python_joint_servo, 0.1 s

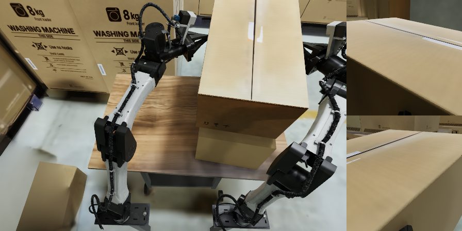R joints -38 98 103 -4 -70 0, 434 -374 469, 85 52 1, 52 -85 1, 0. L joints -20 116 120 3 47 -6, 488 -78 460, 38 -92 8, -92 -38 2, 0. Camera -117 5 891, 55 3 -83, 3 -100 -2
right.servo_j([-0.669, 1.714, 1.803, -0.077, -1.219, 0.000])
right.gripper.move(0.000)
left.servo_j([-0.347, 2.023, 2.088, 0.053, 0.825, -0.105])
left.gripper.move(0.000)

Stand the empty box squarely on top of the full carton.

right.servo_j([-0.669, 1.734, 1.782, -0.103, -1.212, -0.018])
left.servo_j([-0.405, 2.039, 2.092, 0.209, 0.754, -0.109])
